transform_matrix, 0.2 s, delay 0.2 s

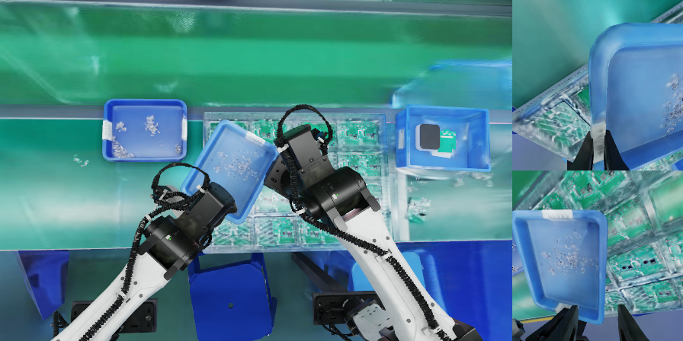R 342 -92 181, 15 24 -96, -48 -83 -28, 37. L 275 60 108, 22 -16 -96, 84 -47 27, 10. Camera 295 -2 816, 10 -7 -99, -1 -100 7
right matrix: 0.862 -0.484 0.151 0.342 -0.507 -0.828 0.241 -0.092 0.008 -0.284 -0.959 0.181; gripper: 0.037
left matrix: 0.498 0.840 0.217 0.275 0.867 -0.474 -0.156 0.060 -0.028 0.266 -0.964 0.108; gripper: 0.010

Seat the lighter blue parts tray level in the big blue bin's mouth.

right matrix: 0.865 -0.483 0.135 0.347 -0.502 -0.828 0.250 -0.084 -0.009 -0.284 -0.959 0.176; gripper: 0.036
left matrix: 0.509 0.826 0.242 0.281 0.860 -0.478 -0.179 0.053 -0.032 0.299 -0.954 0.111; gripper: 0.000
